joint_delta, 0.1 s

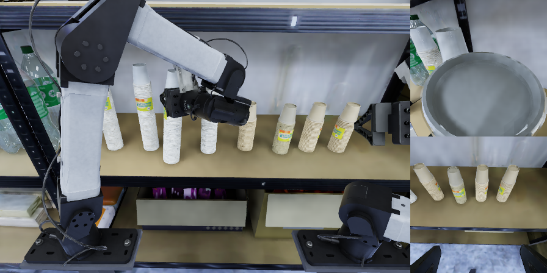R joints 54 9 53 -91 42 35, 109 -312 227, 84 1 -54, 2 -100 1, 92. L joints -56 107 77 -85 -79 -110, 303 121 204, 76 62 -17, 62 -78 -10, 50. Camera -252 26 430, 84 0 -53, 1 -100 1

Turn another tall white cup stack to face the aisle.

L493517512503483440499
